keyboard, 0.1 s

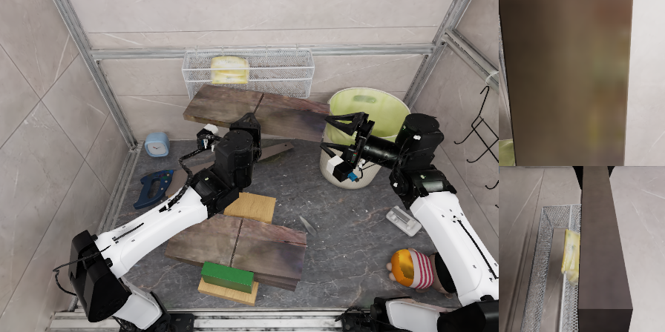R 181 451 477, -83 5 56, -4 -100 4, 79. L -6 447 524, 14 1 99, -2 -100 1, 19. Camera 876, -1 77 64, 100 2 0

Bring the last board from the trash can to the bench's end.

R> a9 w4 q1 L> x19
